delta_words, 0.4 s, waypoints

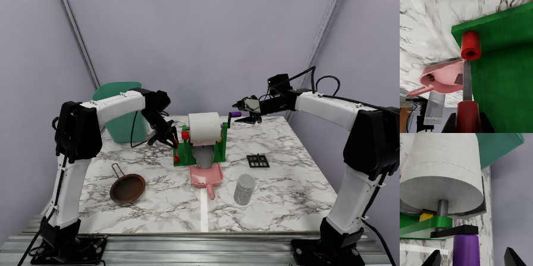R 159 395 606, -83 48 29, -8 -63 78, 59. L -99 512 540, 52 84 -13, 19 3 98, 20. Camera 636, 1 64 77, 100 -1 0

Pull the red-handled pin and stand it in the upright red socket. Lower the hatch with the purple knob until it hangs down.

R right 17 up 7 near 11 tipnear 1 ccw 1 open 1 L left 4 up 2 away 4 tipaway 1 close 20
